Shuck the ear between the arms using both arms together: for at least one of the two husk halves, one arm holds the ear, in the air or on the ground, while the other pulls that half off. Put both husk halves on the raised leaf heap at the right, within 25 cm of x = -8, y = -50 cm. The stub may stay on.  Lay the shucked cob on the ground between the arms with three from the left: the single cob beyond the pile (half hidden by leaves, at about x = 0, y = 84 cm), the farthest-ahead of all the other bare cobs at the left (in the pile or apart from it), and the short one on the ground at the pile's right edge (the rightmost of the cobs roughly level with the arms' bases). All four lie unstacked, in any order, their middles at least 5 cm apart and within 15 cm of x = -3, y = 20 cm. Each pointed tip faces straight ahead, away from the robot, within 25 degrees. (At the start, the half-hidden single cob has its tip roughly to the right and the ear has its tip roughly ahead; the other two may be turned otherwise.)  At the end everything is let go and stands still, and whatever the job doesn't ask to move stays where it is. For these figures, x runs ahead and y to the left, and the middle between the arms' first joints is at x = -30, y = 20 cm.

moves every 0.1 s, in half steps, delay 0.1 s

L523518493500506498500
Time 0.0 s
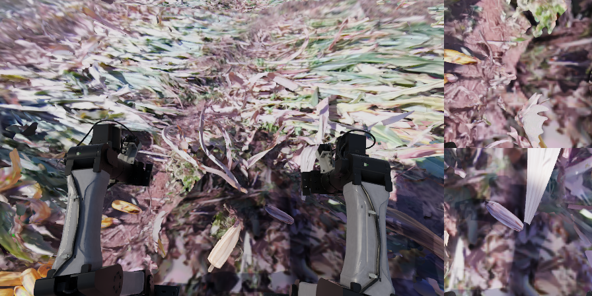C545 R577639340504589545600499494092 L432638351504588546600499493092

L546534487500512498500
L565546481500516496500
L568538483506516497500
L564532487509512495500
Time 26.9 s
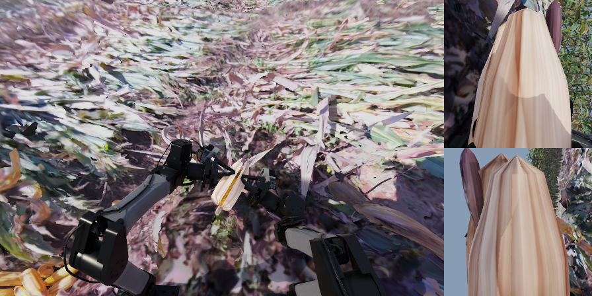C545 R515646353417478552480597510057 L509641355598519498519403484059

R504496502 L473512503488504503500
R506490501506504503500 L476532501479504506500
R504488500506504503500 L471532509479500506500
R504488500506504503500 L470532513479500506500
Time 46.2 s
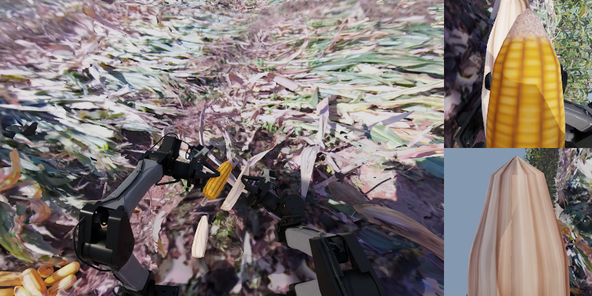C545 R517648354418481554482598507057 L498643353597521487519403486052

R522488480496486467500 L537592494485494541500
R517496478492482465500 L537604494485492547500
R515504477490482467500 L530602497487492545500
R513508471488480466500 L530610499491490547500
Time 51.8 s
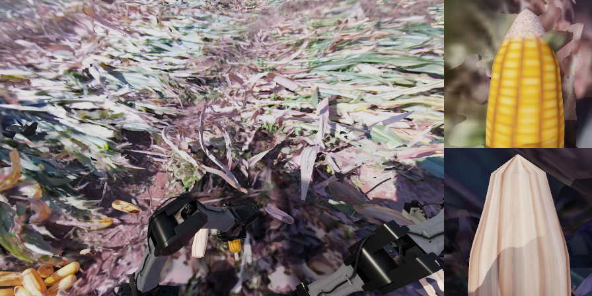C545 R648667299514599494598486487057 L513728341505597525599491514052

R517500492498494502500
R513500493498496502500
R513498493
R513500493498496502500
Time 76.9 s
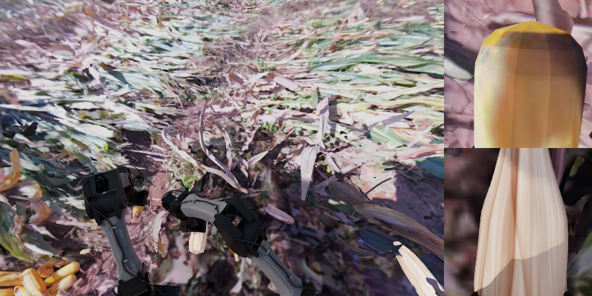C545 R476721344516598514599485491054 L399733381502598518600499497051

R500504500 L505452529518504504500
R500504500 L503462525514502504500
R500504500 L500480514508502503500
L500496502
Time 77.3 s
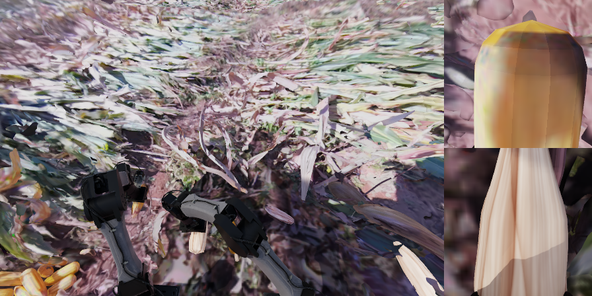C545 R475721344516598514599485491054 L399727385501597526600501495051

L498504496
L498504496
R500504498
R502504498
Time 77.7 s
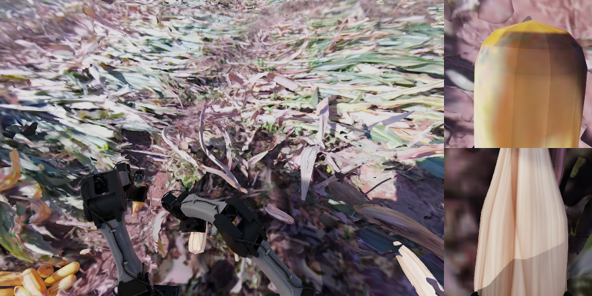C545 R475721344516598514599486491054 L399726385501597526600501495051

R502504498
R502504498
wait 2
R528488497 L517498492500510500500
R553472498 L538494486500522500500
R568454500498500502500 L552490482500530500500
R563426513503500508500 L564480487502536500500
R557416514505498513500 L565474493504540500500
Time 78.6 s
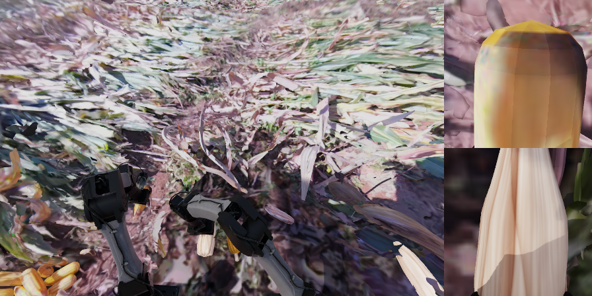C545 R486721342520597510598481490054 L404727382503597524599501486051

R557424508503496510500 L561476491504538500500
R560434503501494508500 L562480485502540500500
R562440501499494506500 L563484479500540498500
R563442499499494506500 L563486479500538498500
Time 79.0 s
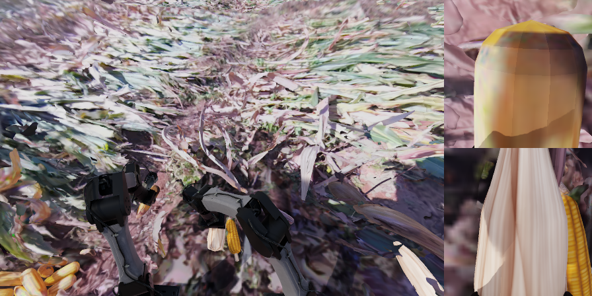C545 R497712343518598511598483490054 L413724381506597525594503467051

R564438499499494508500 L565486477500538498500
R567438495497494506500 L567486475498540498500
R567440493495494506500 L565486475498538498500
R570440488493494505500 L565484473498540498500
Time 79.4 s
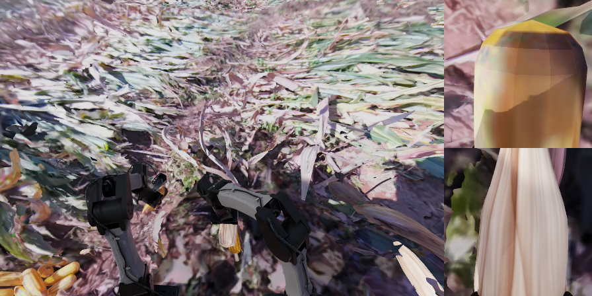C545 R509704344516598512598485489054 L422722379510596525586504449051

R575442480492494503500 L566486467496538498500
R573444478490494503500 L566488465494538497500
R573444478490494503500 L566488465494538497500
R573446476490492503500 L567490463492540497500
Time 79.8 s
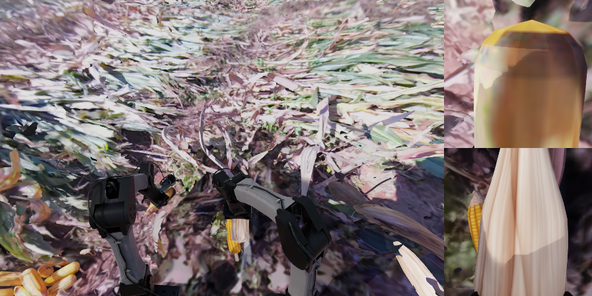C545 R519697345516598513598486489054 L430719377513596525576507435051

R573448474488492503500 L565490461492538497500
R574446472487492505500 L565490459492538497500
R573446474489492505500 L567490457492538495500
R569446474489492505500 L565490457490538497500
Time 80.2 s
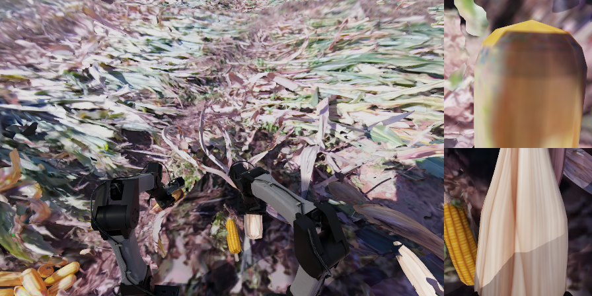C545 R533689345516598511598486488054 L440717375517596523560508420051

R570448472489490505500 L565490459490538497500
R569448474489490505500 L563490459490538497500
R567446475489490505500 L561490459492538497500
R565442479491490507500 L563486461492538497500
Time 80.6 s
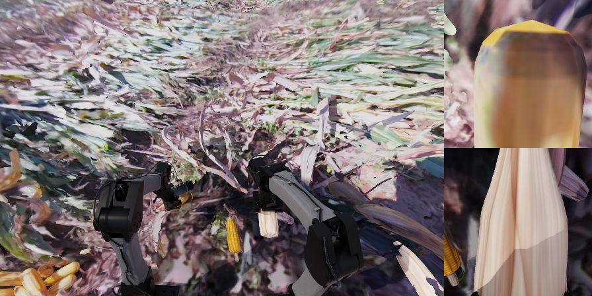C545 R547683344516598507598484489054 L450716372520596518543508410051

R564436485495490508500 L563486461492538497500
R562434487497490510500 L563488459492538497500
R564436485497490508500 L561486461492538497500
R564440483497488508500 L560482464492538497500
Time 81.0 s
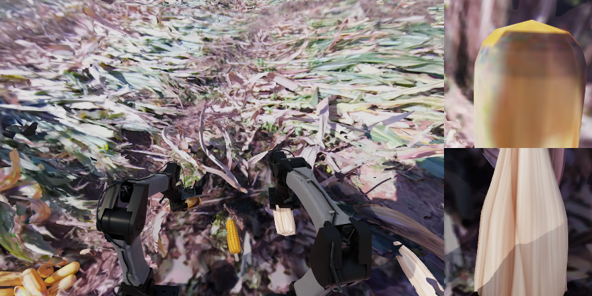C545 R560677343516599504598484489054 L459714368523596514525508404051

R561444481497488508500 L560480466492536497500
R563450477499488510500 L562478471494536497500
R563454475499488510500 L563478473496538496500
R563458473499488510500 L561480473494536495500
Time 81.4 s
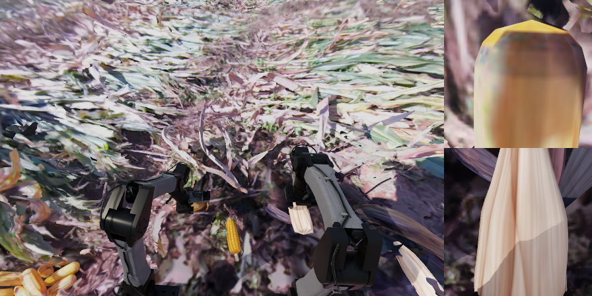C545 R574672341516599501598484489054 L468713364524597509506508401051

R561464473501488508500 L561482473494538497500
R562470469501488508500 L563482473494538497500
R560472468501488508500 L561488473492536497500
R558474464503488508500 L560496468490536499500
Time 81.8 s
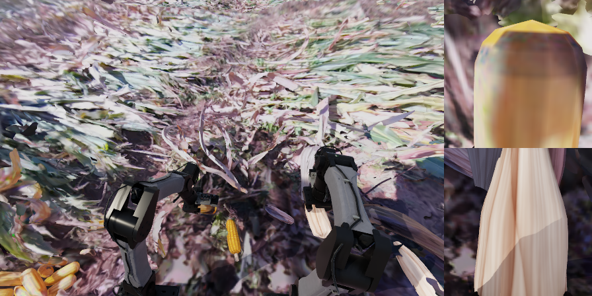C545 R588671336515599498598485489054 L478711362527596507487511402051

R557474462503488508500 L558502464488538501500
R555474462505488507500 L556508464488538501500
R553474458505486507500 L557514462486538502500
R551474455505486507500 L555516460486538502500
